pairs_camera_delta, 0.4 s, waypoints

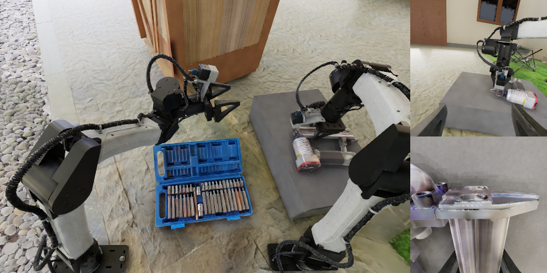R 380 -13 655, -5 57 82, -1 -82 57, 38. L 76 -120 554, 96 -25 9, 25 74 -62, 75. Camera 684, 4 -55 -84

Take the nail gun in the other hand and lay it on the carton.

R: position x=+0 y=+0 z=-1 rotation rx=-0.5 ry=-0.1 rz=+0.0 grip=+33 | L: grip=-1
